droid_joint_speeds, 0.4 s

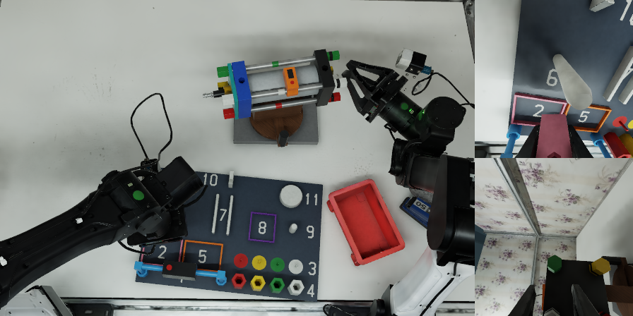R joints -9 111 43 72 -56 91, 445 -237 182, 68 73 5, 6 1 -100, 35. L joints -49 86 55 -55 2 -59, 165 104 73, 4 -8 -100, 18 -98 9, 24. Camera -23 -23 990, 34 0 -94, 1 -100 1

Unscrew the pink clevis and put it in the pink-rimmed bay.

[0.00, 0.00, 0.00, -0.01, 0.00, 0.00, 0.61, -0.02, 0.00, -0.08, 0.01, -0.03, 0.01, 1.00]
